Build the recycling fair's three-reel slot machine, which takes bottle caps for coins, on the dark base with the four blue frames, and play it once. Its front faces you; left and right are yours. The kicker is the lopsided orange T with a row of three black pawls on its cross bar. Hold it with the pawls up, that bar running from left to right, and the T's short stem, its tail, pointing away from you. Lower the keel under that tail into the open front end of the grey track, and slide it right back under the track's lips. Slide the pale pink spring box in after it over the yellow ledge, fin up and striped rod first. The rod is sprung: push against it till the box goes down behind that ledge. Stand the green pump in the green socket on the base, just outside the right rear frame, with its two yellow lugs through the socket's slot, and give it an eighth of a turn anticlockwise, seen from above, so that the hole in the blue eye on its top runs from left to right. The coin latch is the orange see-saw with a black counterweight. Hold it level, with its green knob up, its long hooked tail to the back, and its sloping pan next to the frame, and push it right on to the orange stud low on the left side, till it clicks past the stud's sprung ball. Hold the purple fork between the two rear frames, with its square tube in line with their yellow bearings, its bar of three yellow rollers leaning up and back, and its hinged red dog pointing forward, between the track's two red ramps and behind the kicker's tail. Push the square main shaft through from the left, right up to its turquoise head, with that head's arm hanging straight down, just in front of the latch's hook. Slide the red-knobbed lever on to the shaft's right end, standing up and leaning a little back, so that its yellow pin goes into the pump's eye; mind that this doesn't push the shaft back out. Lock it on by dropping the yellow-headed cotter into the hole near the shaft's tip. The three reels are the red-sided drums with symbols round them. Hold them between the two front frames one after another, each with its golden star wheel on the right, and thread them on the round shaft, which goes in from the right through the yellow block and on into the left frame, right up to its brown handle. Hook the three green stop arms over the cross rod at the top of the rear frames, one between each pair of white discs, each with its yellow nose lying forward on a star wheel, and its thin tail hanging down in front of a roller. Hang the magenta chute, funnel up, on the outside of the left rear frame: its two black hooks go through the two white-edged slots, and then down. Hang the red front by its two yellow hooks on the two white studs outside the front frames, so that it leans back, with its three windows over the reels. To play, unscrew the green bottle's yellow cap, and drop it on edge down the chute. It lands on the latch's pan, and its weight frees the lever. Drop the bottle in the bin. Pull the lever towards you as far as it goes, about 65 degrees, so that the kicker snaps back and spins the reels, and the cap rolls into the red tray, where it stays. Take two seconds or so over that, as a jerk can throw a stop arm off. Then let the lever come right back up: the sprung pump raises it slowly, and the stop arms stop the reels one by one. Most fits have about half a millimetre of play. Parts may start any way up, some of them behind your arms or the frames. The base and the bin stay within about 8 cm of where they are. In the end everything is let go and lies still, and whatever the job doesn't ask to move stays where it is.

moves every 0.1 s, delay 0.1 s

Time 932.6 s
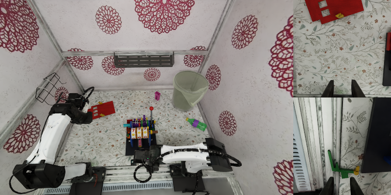C549 R508701288493599510491490599026 L410666341500595531600499503025

R506514485493494496500
R507513486493495496500
R509513486494495496500
R509513486494495495500
R509511487494496495500
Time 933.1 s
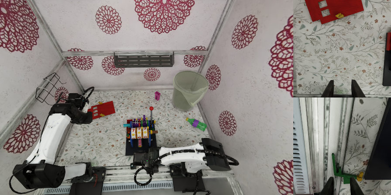C549 R508705286493599508484491598026 L410666341500595531600499503025

R509509489494498496500
R509506490494499496500
R510505490494499496500
R510504491494499496500
R510504491494500496500
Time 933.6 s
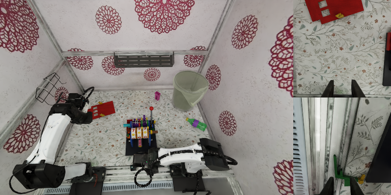C549 R508707285494600507481492598026 L410666341500595531600499503025

R509504492495500497500
R507503495497500497500
R506502497
R504500499
R503500499
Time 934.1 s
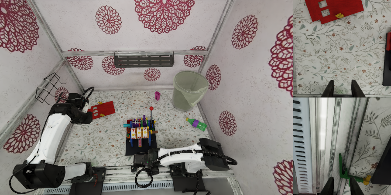C549 R509708283496600503481497598026 L410666341500595531600499503025

hold
hold
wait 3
R499505501
R499510501
R499517501500500501500
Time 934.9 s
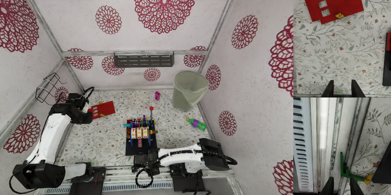C549 R511709282498600502480497598026 L410666341500595531600499503025

R496519500
R493518500500500504500
R491511501500500504500
R490509501500500505500
R490508501500500504500
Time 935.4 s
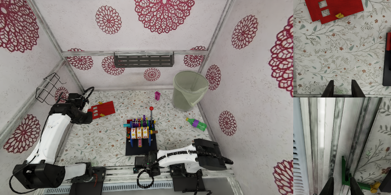C549 R512715282499600502480498598026 L410666341500595531600499503025

R492509501500500503500
R493509501
R493509502500500503500
R494509502500500503500
R494507502500501503500
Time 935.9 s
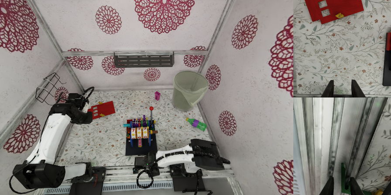C549 R511718282499600502480498598026 L410666341500595531600499503025

R494504501500500503500
R493502501500500503500
R494501501
R495501501
R496501501
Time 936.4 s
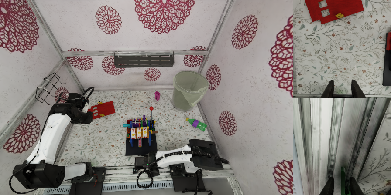C549 R511719283498600502480497598026 L410666341500595531600499503025

R497501501
R498500501
hold
hold
R500500500500500500474
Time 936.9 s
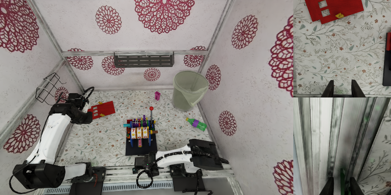C549 R510719283497600502480497598026 L410666341500595531600499503025

R500500500500500500474
R500500500500500500491
R500500500500500500495
R500500500500500500495
R500500500500500500495
R500498500
R500497500
R500488500
R499479500
R499467500
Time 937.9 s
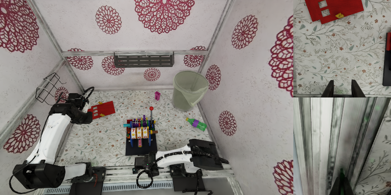C549 R511719282498600502480498598006 L410666341500595531600499503025

R497458500
R498467500
R502480500
R505491500
R504493500
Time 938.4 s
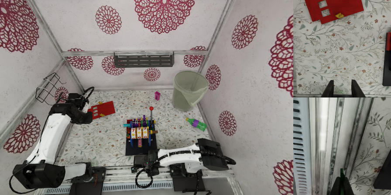C549 R510710282496600502480497598006 L410666341500595531600499503025

R500493501
R499493501
R498493501
R497494500
R498496500
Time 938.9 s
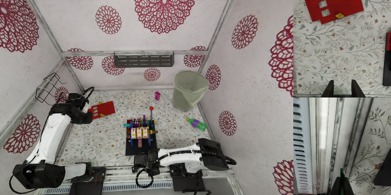C549 R510709282497600502480497598006 L410666341500595531600499503025

hold
hold
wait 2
R497493503498503501495 L506497499502504500500
R496485506497507502495 L511495498505507500500
R493473512494514503495 L519490495510512499506
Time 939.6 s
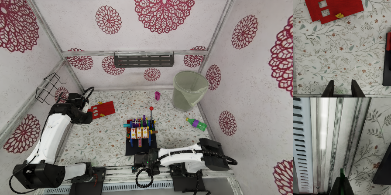C549 R509707283496600501483498598006 L410666341500595532600499502025

R493466514492518503495 L525486493515517498506
R497475509493515501495 L520487495513514498500
R499476508492516500495 L523486498514516497500
R500476508490518500495 L526486500515518497500
R496470513488523501495 L532485498517521496507
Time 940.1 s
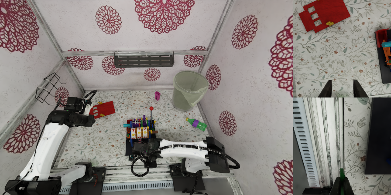C549 R505696289490599496500504600006 L417662338506590543599499487030

R493468514488524502495 L533481496519522496507
R493472512486524501495 L534479497520523496507
R494476510485524500495 L534479498520523496500
R493478511484524500495 L535479499520523496500
R492478511484524500495 L535478499521523496500
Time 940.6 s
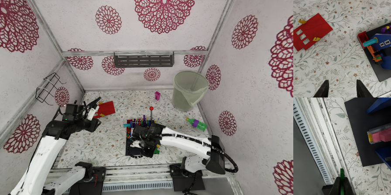C549 R501680297481597487532518593006 L429657334523578558592503460040

R490479511484524500495 L536477498521523495500
R490481511483524501495 L536476498522523495500
R489482512483524501495 L536475498522523495500
R489483512482524501495 L536474497522524495500
R487483513482524502495 L536473497523524495500
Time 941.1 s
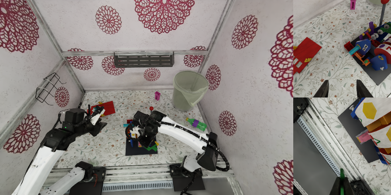C549 R497671304474594480555532577006 L439652332540566564580510440040

R487484513482524502495 L537473496523524495500
R486485513481524502495 L538472495523524494500
R485485513481523502495 L537470495524524494500
R485486514480523503495 L536468494524524494500
R484486515480523503495 L537468493524524494500
